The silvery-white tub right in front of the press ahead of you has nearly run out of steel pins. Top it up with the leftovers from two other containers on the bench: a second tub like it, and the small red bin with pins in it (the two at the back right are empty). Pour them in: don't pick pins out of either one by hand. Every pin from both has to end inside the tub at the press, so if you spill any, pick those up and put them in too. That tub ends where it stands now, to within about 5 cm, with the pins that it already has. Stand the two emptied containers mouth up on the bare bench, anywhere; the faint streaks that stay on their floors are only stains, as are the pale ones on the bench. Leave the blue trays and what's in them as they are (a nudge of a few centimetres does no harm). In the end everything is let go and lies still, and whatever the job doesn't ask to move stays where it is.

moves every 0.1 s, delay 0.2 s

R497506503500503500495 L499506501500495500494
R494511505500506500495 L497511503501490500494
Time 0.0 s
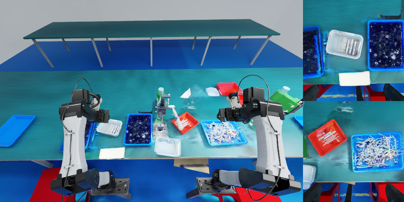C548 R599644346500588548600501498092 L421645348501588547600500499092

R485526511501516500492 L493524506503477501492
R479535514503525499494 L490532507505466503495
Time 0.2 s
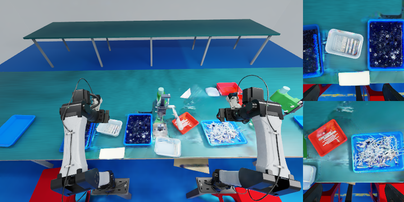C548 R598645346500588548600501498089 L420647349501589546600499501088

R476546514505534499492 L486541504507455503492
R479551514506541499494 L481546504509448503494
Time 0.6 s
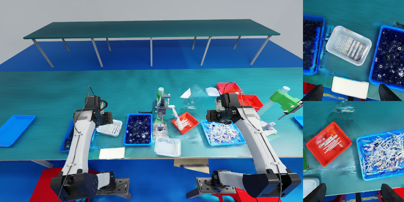C548 R587660353508587549599501483079 L420662353485587547596501529078

R482560516515549498492 L475548501516442506492
R483561516518548497494 L475551502518442507494
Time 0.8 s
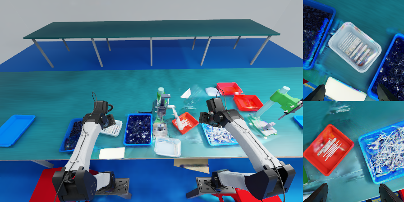C548 R581669356517585549594501466073 L418672354472585545586501552072

R486555513521545497492 L476549500519446507492
R488549512523541497494 L477544498520451508494
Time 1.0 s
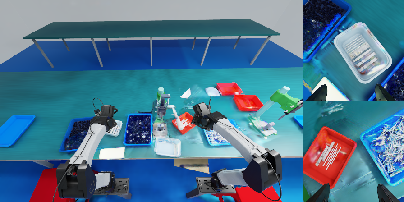C548 R576681359528583548585502448068 L416681354459582540569499573067

R494532510521533497492 L481527498518462508492
R499519508518525497494 L486516499516472507495
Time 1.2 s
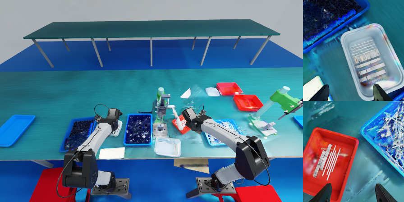C548 R571693360539579547574504432063 L413692355447578533548496588062

R503503507515516498500 L490502501512483506500
R503495506511510499500 L493497501508490505500
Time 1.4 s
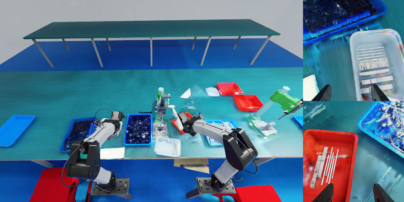C548 R569700361547575546563508423057 L411698354439575527532492595056

R503492505508506499500 L496495502505495504500
R502494504506503498500 L497496502503497504500
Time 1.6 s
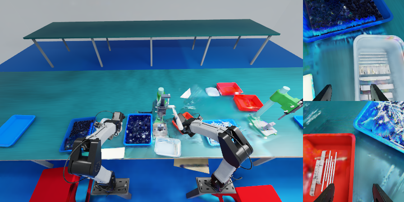C548 R569702362551573546557512419056 L410699354436572525524487596055

R501494504505502498500 L498497502502498504500
R501495504504502497500 L498497502502499504500
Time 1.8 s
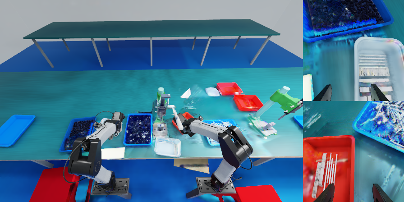C548 R570701362551572546555514418056 L409699354435572525521485597055

R501496503503501498500 L499497502502499503500
R500497502 L499497501
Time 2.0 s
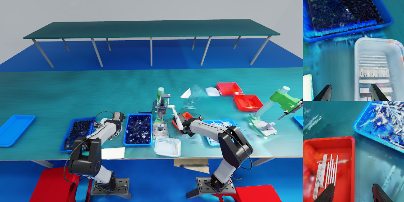C548 R570701362552571547554515417056 L409699354434571525521485597055

R500497502
R499498502
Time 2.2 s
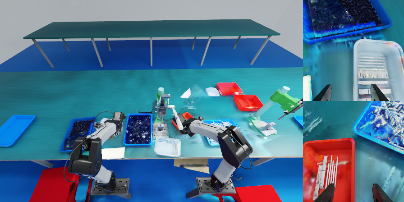C548 R570700362554570548554515417056 L409698354433569526521484597055

R499499501
R499499501
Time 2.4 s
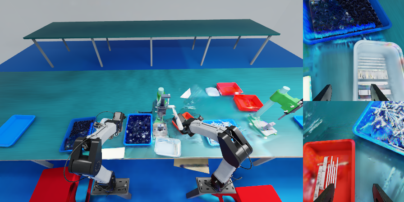C548 R570700362554569548554515417056 L409698354432569526520484597055

R499499501
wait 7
R500504503 L500505502
R500508505 L500509504
R504520508 L498520506
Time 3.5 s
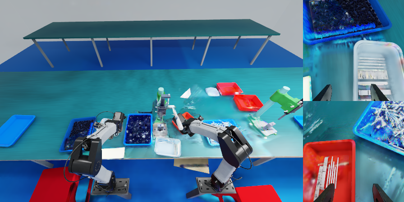C548 R570700363554569549554516417056 L409698354432569526520484597055

R507532510497499499500 L496529507499501500500
R511537506495499497500 L494533503497501500500
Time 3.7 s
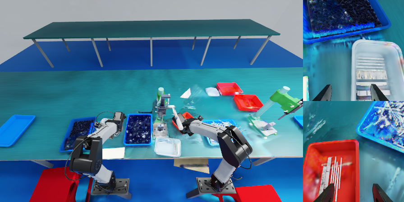C548 R569700365552568551554520418056 L409699356432568527520483596055

R515539500492499496500 L492531500495502500500
R514532496492499496500 L491522498496501500500
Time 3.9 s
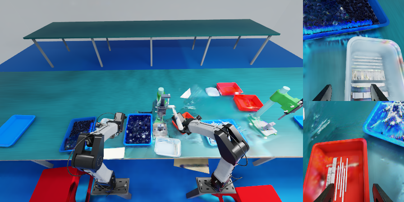C548 R568704369551567553554523419056 L409704358432568528521481596055

R512526494493499497500 L493516497496501499500
R510519492494500498500 L496511497497501499500
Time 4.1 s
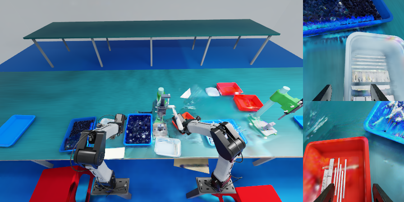C548 R569708370552567553554522419056 L408708359432568528521482596055

R509515491494500498500 L497507497
R509513490494500498500 L497506496
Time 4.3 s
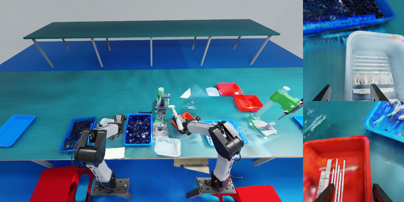C548 R570710371552567552555521419056 L408710359432568528522483596055

R509513491495500498500 L497505496
R509513491495500499500 L498505496
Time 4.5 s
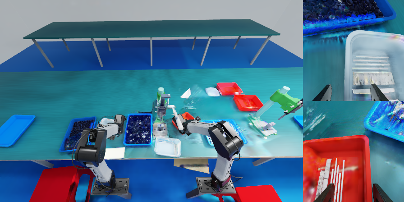C548 R570711371552568552555520419056 L408710359432568528522483596055

R509512490495501499500 L498505496
R507510492496501499500 L498504497
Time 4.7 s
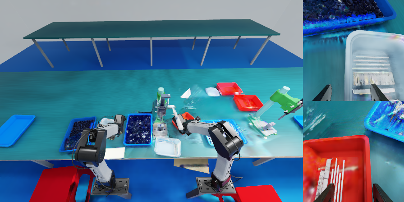C548 R570711370552568552555520419056 L407710359432568528522483596055

R503506495 L499503498
R502504497
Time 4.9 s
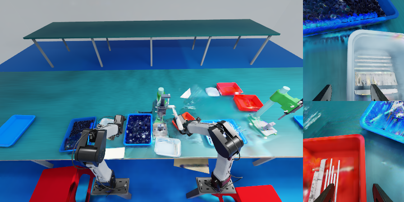C548 R571712369553568550555518418056 L407711359432568527522484596055

R501502498
hold
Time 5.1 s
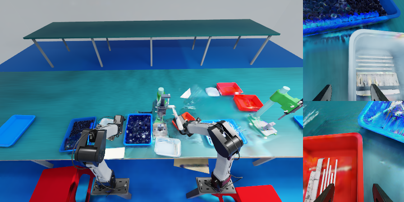C548 R572713369553569550555517418056 L407711358432569527522484596055

hold
hold
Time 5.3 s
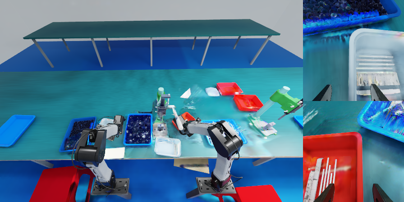C548 R572714369553569549555517418056 L407711358433569527522484596055

hold
hold
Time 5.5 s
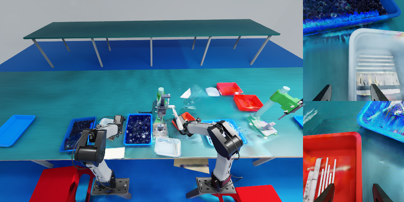C548 R572714368553569549555516418056 L407711358433569527522484596055

R500499500500500500460 L500499500500500500460
R500500500500500500460 L500499500500500500460
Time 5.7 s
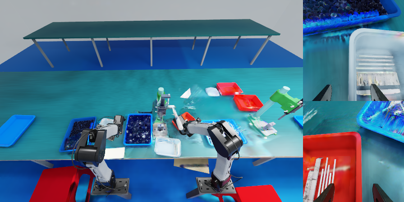C548 R572714368553569549555516418056 L407712358433569527522484596055

R500499500500500500466 L500499500500500500466
R500499500500500500484 L500499500500500500484
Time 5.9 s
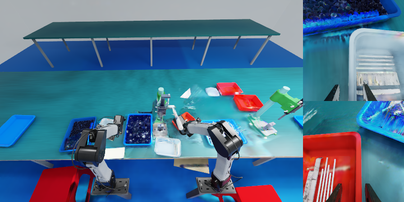C548 R572714368553569549555516418025 L407712358433569527522484596025

R499499501500500500495 L500499500500500500494
R499499501500500500495 L500499500500500500494
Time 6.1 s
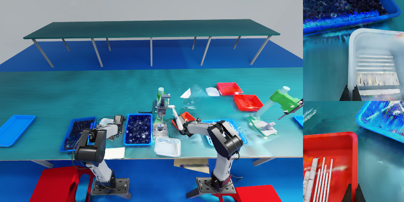C548 R572714368553569549555516418006 L407712358433569527522484596006

R499499502501500500495 L500499500500500500494
R499493502 L500494500
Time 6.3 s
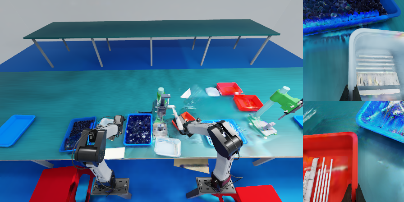C548 R572714368553569549555516418006 L407712358433569527522484596006

R500488501 L500489501
R499476502 L500477502
R498465503 L500466503
R497457506503499502495 L500458508504500500494
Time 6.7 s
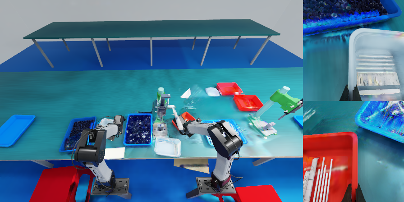C548 R573714367554570548554514417007 L407711357433569526522486597006

R494451512507499503495 L500451515508500500494
R492456516510499504495 L500456520511499500494
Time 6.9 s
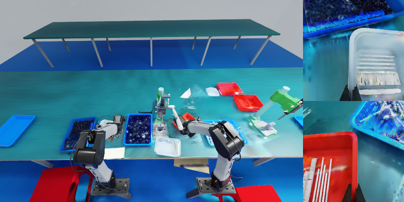C548 R574712365556571544555508417007 L407709354433571521523493597006

R493463517511500504495 L499463520512499501494
R495471514509500503495 L498473516511498501494
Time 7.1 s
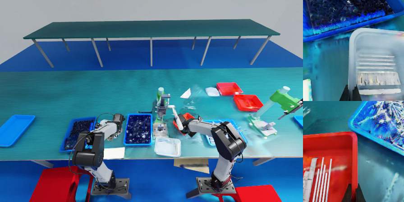C548 R574708364555572543555507417006 L407706354434572520523494597006

R496475512508500503495 L498477513509498501494
R495474513509500503495 L498476513509498501494
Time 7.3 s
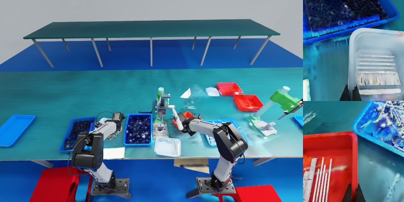C548 R573706365554572544556508417006 L407704355434572522523492597006

R496474514509501503495 L498476513510498501494
R497477512508501502495 L498478513510498501494
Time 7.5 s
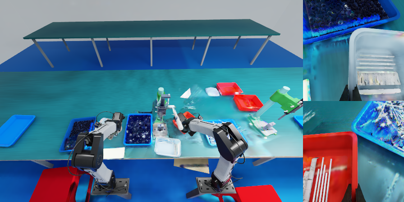C548 R573706365554572544556508417006 L407703355434572521523492597006

R499485507506501501495 L498484508507498502494
R501494502503501499495 L498492505504499502494
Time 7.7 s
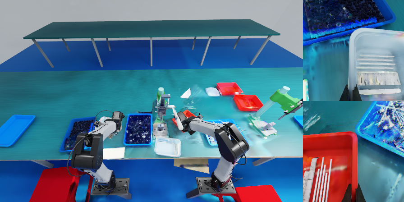C548 R572703367553571546555513418006 L407701357434571524523489597006

R502498501 L498497502
hold
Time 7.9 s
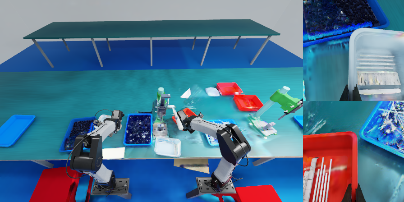C548 R572700368552570548555515418006 L407698358434570526522486596006

hold
hold
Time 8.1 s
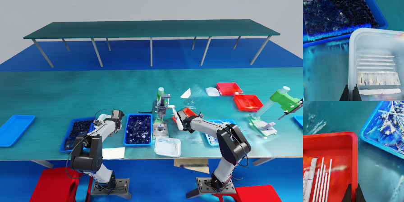C548 R572700368553570549555516418006 L407698359433570526522485596006

hold
hold
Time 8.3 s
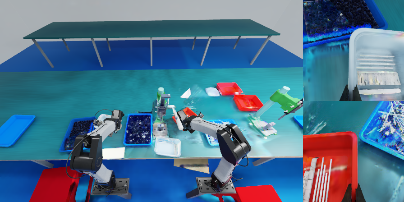C548 R572700368553569549555515418006 L407698359433569526522485596006

hold
hold
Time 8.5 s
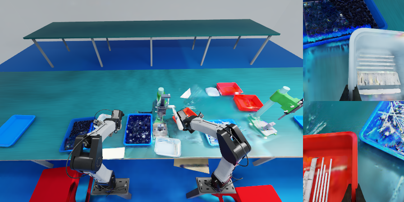C548 R572700368553569549555516418006 L407698359433569527522484596006

R496497496499496500495
R493492492497492499495
R483480482494481498495
R475472471491471497495
R467469459488459494495
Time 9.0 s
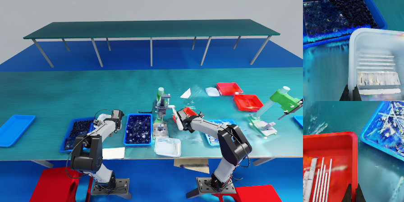C548 R572697368552569550557516419006 L407698359433569527522484596006

R465472453486452491495
R467481451486449486495
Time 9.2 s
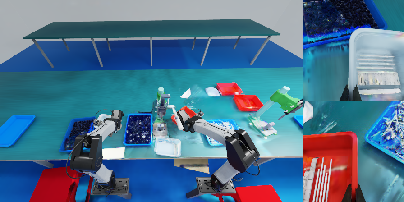C548 R568690365545569557568515428006 L407698359433569527522484596006

R468489452487447483495
R470498453490446480495
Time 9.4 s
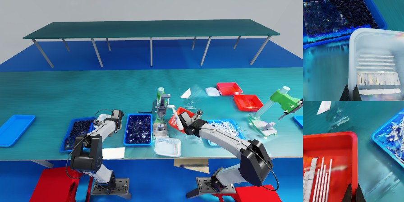C548 R562682358533569564583511445006 L407698359433569527522484596006

R470502454493445478495
R470504456497446477495
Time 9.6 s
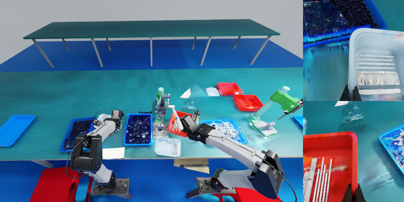C548 R558677351521568570594505467006 L407698359433569527522484596006

R469503460500446477495
R469503465504447476495
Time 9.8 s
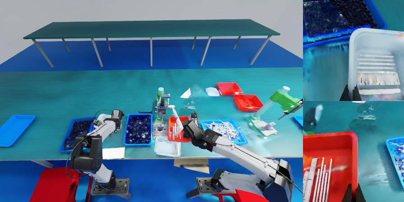C548 R554674345509567574600495492006 L407698359433569527522484596006

R468503468507447475495
R466503475509448473495
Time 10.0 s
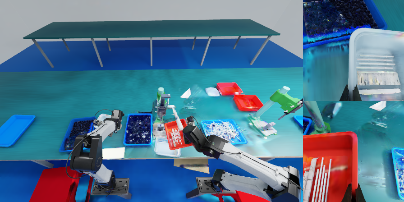C548 R549672339496564577598486517006 L407698359433569527522484596006

R464503481511448471495
R461501495514450469495
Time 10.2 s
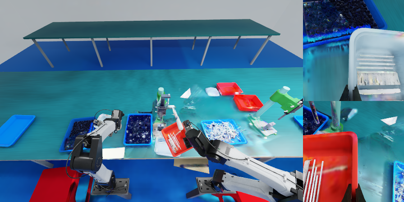C548 R545669336484560579589475538006 L407698359433569527522484596006

R458501503516450467495
R457504515518451465495
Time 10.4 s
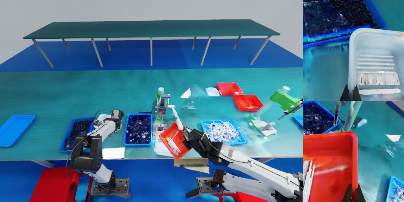C548 R540666335473555579576461553006 L407698359433569527522484596006

R457506523521453464495
R458507524523456467495
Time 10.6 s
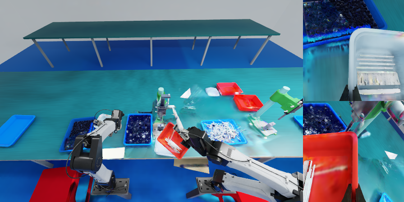C548 R535664337465552578557446561006 L407698359433569527522484596006

R458508521525458470495
R467509505527467475495
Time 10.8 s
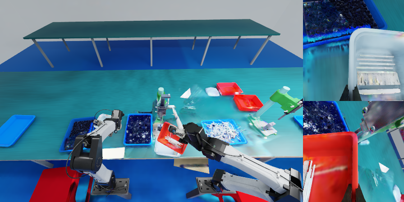C548 R531664343461550577536431563006 L407698359433569527522484596006

R476512490527476479495
R485519479525483481495
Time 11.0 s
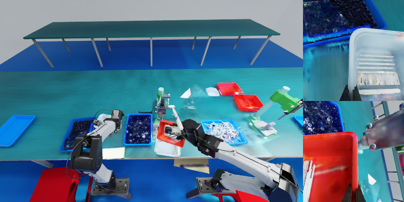C548 R525663349454543578518419555006 L407698359433569527522484596006

R489520475525487482495
R493515475525491484495
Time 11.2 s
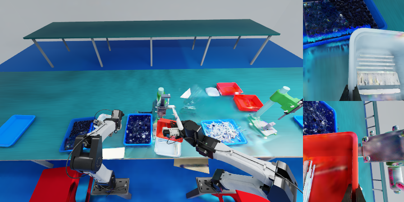C548 R522662348450533580508410543006 L407698359433569527522484596006

R495514474524493485495
R496516473522494485495
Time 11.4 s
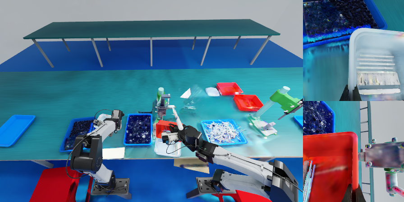C548 R520662345447524581502404530006 L407698359433569527522484596006

R496516472521495485495
R495517472520495486495
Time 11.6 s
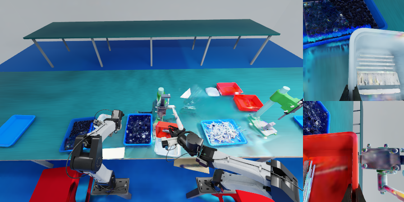C548 R519662341446515583499401516006 L407698359433569527522484596006

R495518473520496486495
R495523476518496484495
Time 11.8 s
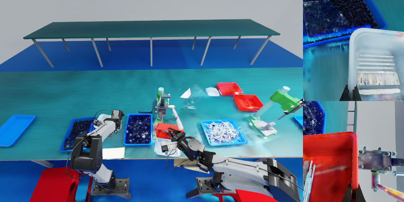C548 R519661337446506584497400505006 L407698359433569527522484596006

R495528477517496482495
R495526481514496483495
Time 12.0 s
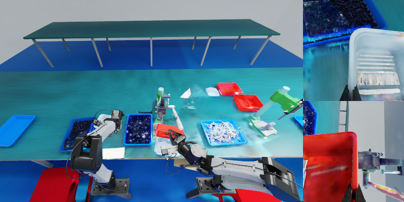C548 R518660334446496584497400493006 L407698359433569527522484596006

R494525484510496484495
R494525488506496485495
